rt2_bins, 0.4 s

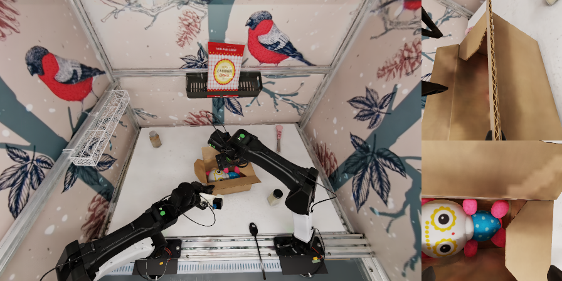R 305 -33 221, 39 -12 -91, 18 -96 20, 92. L 196 65 186, 59 -70 -41, -61 -5 -79, 3. Camera -118 70 874, 64 0 -77, -2 -100 -1

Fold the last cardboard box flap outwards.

0 129 118 126 119 127 128 0 128 128 128 128 128 128 249
